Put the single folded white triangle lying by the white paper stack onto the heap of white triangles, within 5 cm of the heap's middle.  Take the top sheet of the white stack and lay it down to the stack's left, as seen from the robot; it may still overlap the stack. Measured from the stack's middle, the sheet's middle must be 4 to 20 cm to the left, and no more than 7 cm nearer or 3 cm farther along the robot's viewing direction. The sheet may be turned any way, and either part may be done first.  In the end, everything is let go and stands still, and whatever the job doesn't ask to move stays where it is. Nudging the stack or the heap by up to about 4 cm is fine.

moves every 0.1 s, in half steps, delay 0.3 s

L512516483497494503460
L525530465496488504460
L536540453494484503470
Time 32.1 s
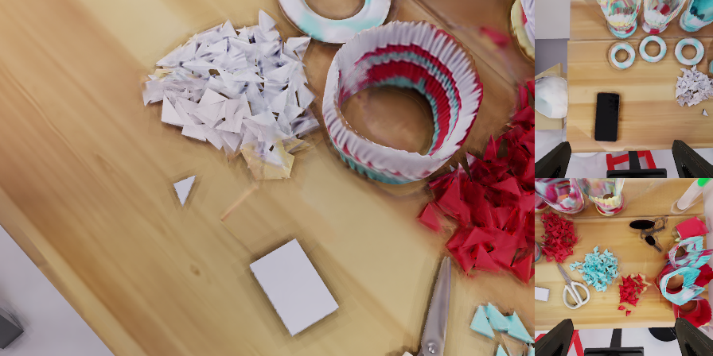C570 R567584235532590530566502425092 L446584364529592526569498428092

L533536450499478501487
L528532451500476500495
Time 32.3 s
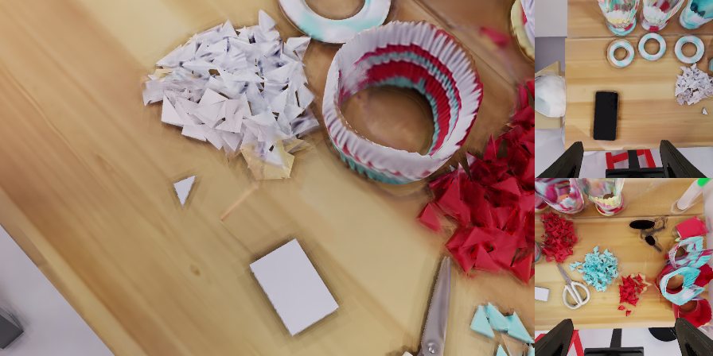C570 R567584235532590530566502425092 L447587362528593523569498428062

L530534453500474500500
L530536456500474500500
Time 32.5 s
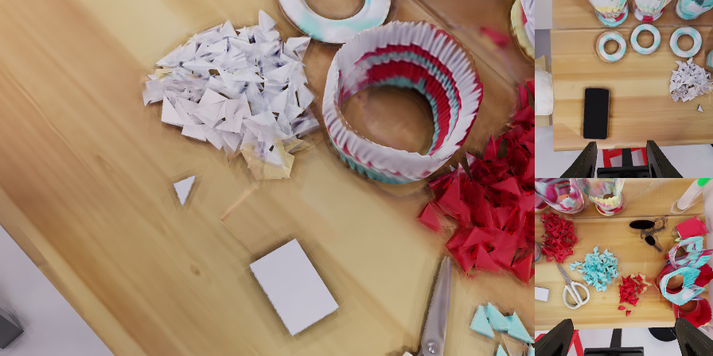C570 R567584235532590530566502425092 L451592358525595521569497428043

L531536457500474500500
L531536457501472499500
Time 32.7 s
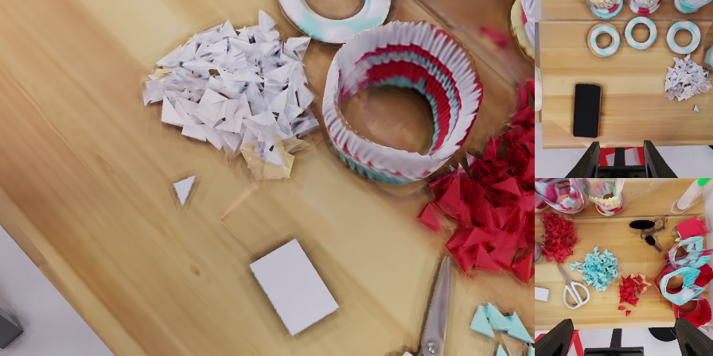C570 R567584235532590530566502425092 L454596353523595520571497430041

L534540457501472499500
L532542459500474500500
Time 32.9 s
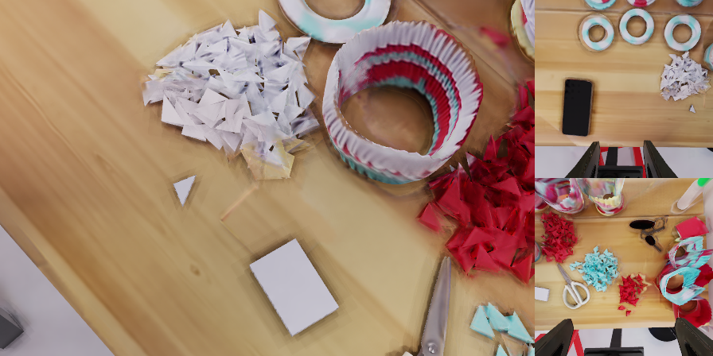C570 R567584235532590530566502425092 L457600348520596519574498432041

L534546460499474501500
L537550460499474501500
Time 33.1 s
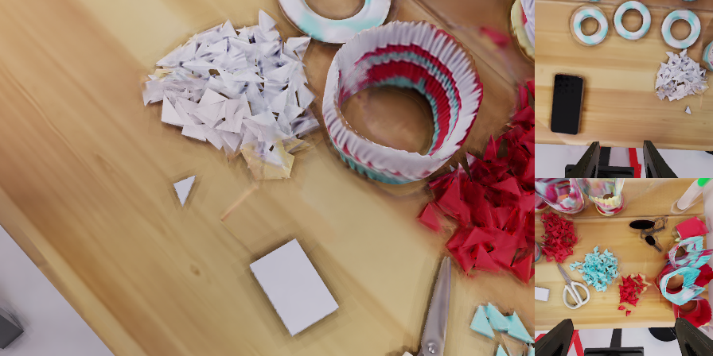C570 R567584235532590530566502425092 L460603343519596519576498435041

L537550460499474501500
L537550460499474501500
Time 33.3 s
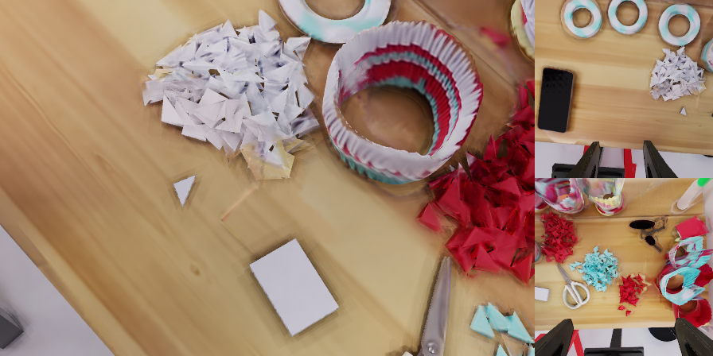C570 R567584235532590530566502425092 L463607339517597519579498438041

L538552459499476501500
L537552460499476501500
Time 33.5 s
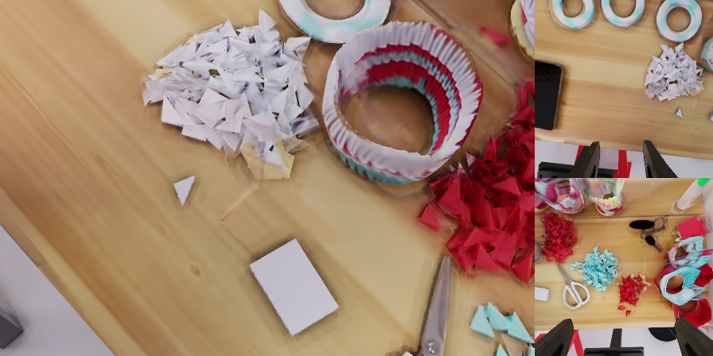C570 R567584235532590530566502425092 L466612334515597518581499441041

L535554459499478501500
L537556457499478501500
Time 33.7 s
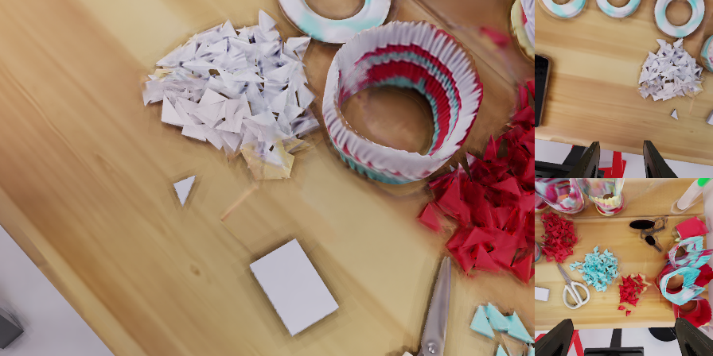C570 R567584235532590530566502425092 L470618329512598517584499446041

L535556459499478501500
L534560460499478501500
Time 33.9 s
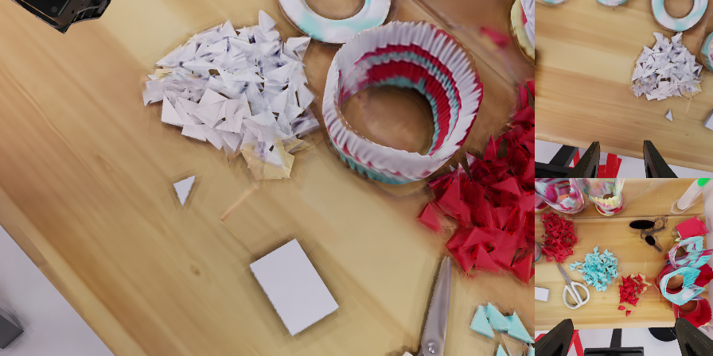C570 R567584235532590530566502425092 L472621326511598517586499448041

L534560460499478501500
L531560460499480501500
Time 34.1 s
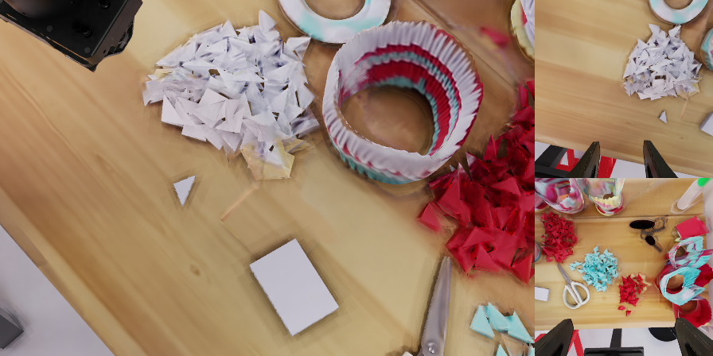C570 R567584235532590530566502425092 L475626322509598516587500451041

L528560463499482501500
L525556468499482501500
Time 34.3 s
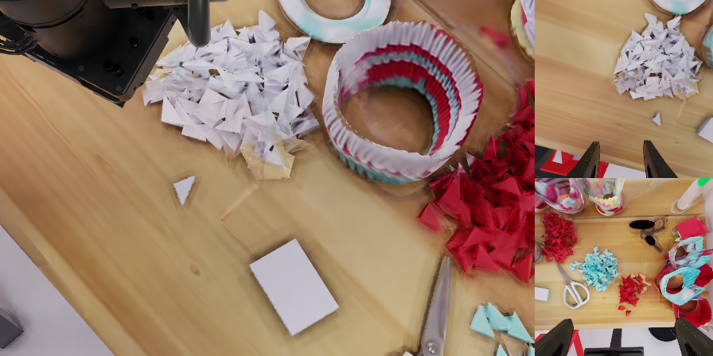C570 R567584235532590530566502425092 L478631318507599515589500455041

L519550474497484503500
L516542476499486501500
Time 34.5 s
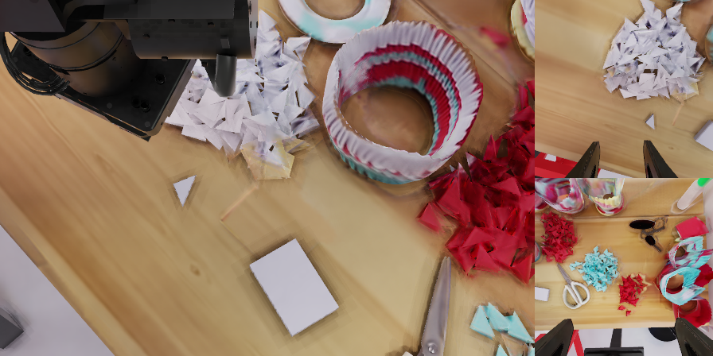C570 R567584235532590530566502425092 L481636315506599515591501458041

L516532479497490500500
L515526481499494499500
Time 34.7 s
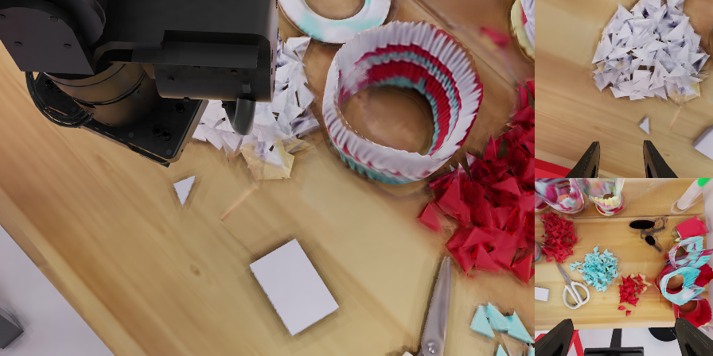C570 R567584235532590530566502425092 L482641313504599514592502462041

L513524485
L510520488
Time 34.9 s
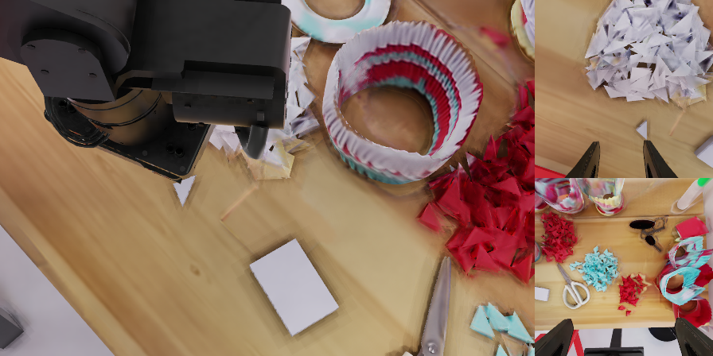C570 R567584235532590530566502425092 L484645311503599514594503465041

L506520489
L506522489
